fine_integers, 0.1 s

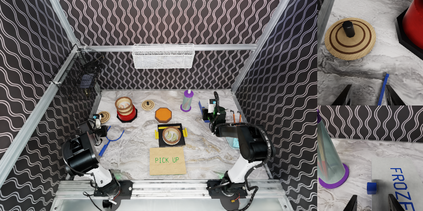R 465 -269 97, 92 9 -38, 10 -100 -1, 39. L 358 437 38, 76 -1 -65, 3 -100 6, 44. Camera -124 53 879, 62 1 -78, 0 -100 -1
46545,-26882,9742,-25583,-1187,-17175,3889,35805,43672,3803,28208,856,12876,4392

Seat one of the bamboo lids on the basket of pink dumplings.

46572,-26903,9770,-25585,-1183,-17177,3986,40279,46329,5816,28785,2436,13845,4364
